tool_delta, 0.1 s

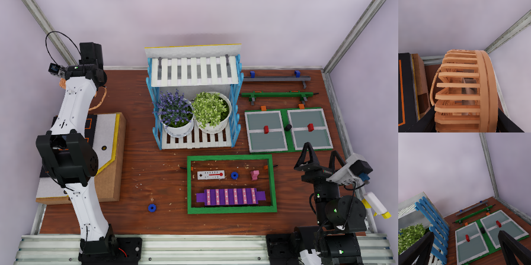R 330 613 231, 11 1 99, 91 40 -11, 93. L -431 705 528, -63 68 38, 23 -31 92, 56. Camera 875, -1 91 42, 100 1 0

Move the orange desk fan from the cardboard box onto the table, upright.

R500500500 L486521527496500502459
